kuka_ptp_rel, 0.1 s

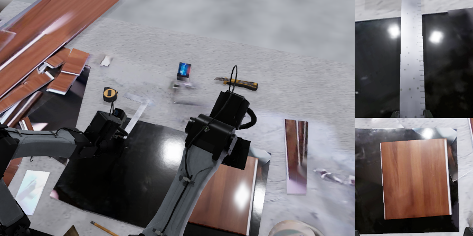R joints -12 77 99 -84 -6 -11, 274 -272 314, 46 0 -89, 0 -100 0, 92. L joints -30 95 49 -6 -15 -18, 373 68 68, 64 -7 -76, -11 -99 0, 23. Camera -194 -309 1035, 59 18 -79, 29 -96 0

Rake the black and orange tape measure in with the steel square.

L: PTP_REL {A1 -3.31, A2 0.84, A3 1.51, A4 -2.87, A5 -2.51, A6 -4.04}
L: GRIP(0.0)
